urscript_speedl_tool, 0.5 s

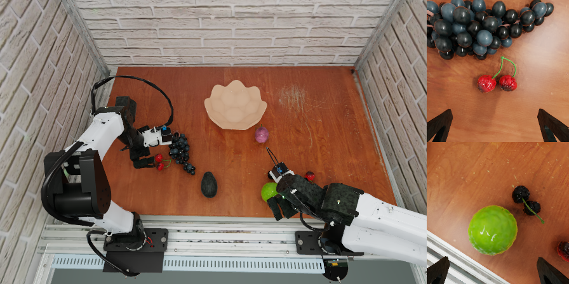R 196 774 252, -24 88 42, 87 0 50, 92. L -237 778 410, 24 97 6, 24 0 -97, 92. Camera 862, -2 86 50, 100 2 0

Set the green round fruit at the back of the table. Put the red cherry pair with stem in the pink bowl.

speedl(in_tool([-0.006, -0.002, 0.100, -0.02, -0.02, -0.01]), a=5) # right
rq_move(0) # right
speedl(in_tool([-0.001, 0.002, 0.101, 0.00, 0.00, -0.02]), a=5) # left
rq_move(0) # left
